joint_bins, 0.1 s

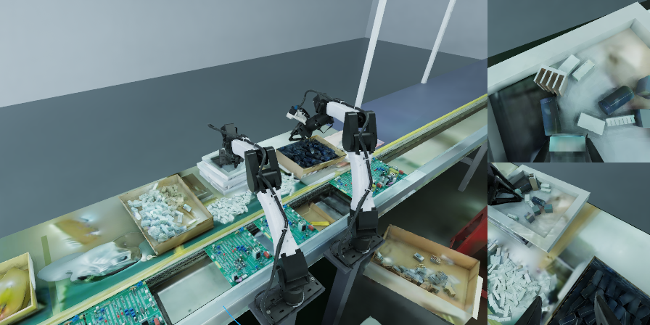R joints -28 122 111 -53 -41 -53, 495 -291 188, 61 44 -66, 58 -81 0, 47. L joints -15 142 126 -33 6 7, 611 -23 91, 60 -27 -76, -41 -91 0, 30. Camera -310 550 824, 67 -48 -56, -58 -82 0

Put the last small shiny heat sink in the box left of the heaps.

128 128 128 128 128 128 131 128 123 127 128 128 128 69
